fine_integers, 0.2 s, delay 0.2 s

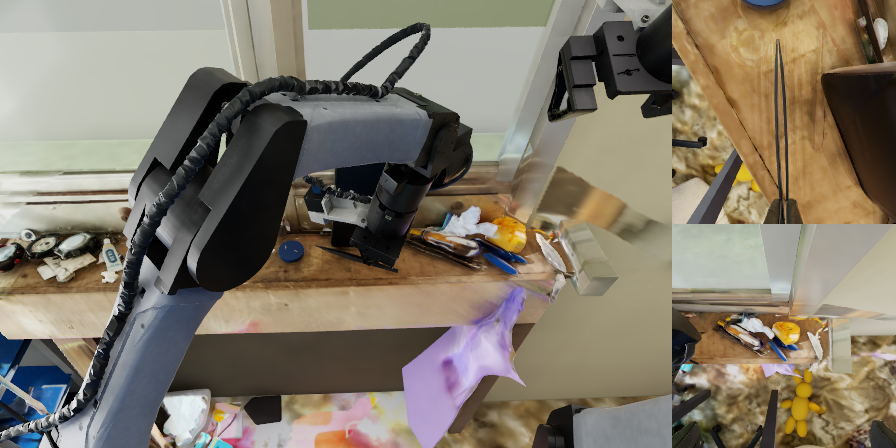R 281 -275 306, 48 -2 -88, 1 -100 2, 93. L 308 -59 43, 10 18 -98, 91 -41 2, 5. Camera -82 3 539, 68 -2 -73, -3 -100 0
28053,-27470,30635,30254,231,7713,9320,30809,-5947,4255,-25467,-16436,-2788,473

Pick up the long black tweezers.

28045,-27454,30640,30261,234,7714,9320,30607,-5416,1737,-25129,-16146,-2777,300
